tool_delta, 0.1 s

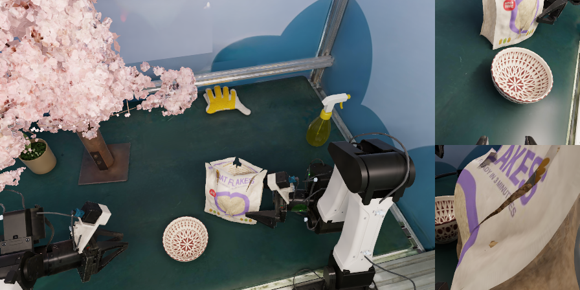R 92 738 383, -99 9 9, 9 1 100, 92. L -210 667 239, 76 50 42, 60 -26 -76, 28. Camera 807, 0 80 60, 100 -1 0

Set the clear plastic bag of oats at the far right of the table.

R496493500502499502501 L496507501496499494500
